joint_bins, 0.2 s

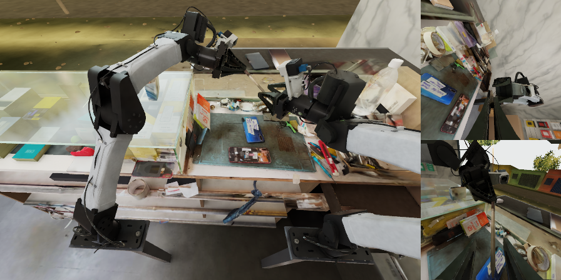R joints 12 70 37 26 -30 -12, 360 -146 248, 73 67 -11, 68 -72 15, 46. L joints -26 135 136 -38 67 -30, 437 -73 281, -13 -96 -23, -44 -15 88, 9. Camera -90 -1 549, 64 5 -77, 5 -100 -2

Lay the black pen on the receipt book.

130 132 129 130 130 128 125 128 128 128 128 128 128 8
